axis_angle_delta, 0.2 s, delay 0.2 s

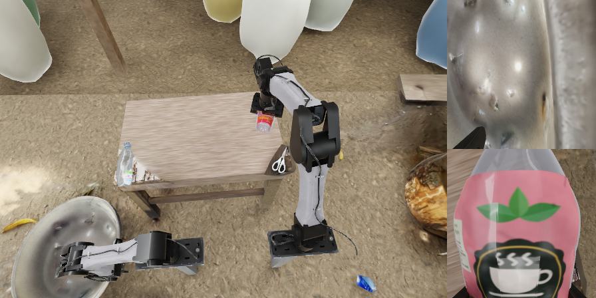R 456 -161 652, 26 -12 -96, -33 -94 2, 65. L 55 589 130, 32 46 -83, -15 -84 -52, 77. Camera -135 32 1394, 52 -2 -86, -8 -100 -2

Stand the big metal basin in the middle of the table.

right position: -0.7 -4.5 2.3; rotation: 0.17 -0.89 0.43 3.4; gripper: 6.2
left position: 0.5 -1.5 -1.2; rotation: -0.93 -0.36 0.00 1.6; gripper: 7.6
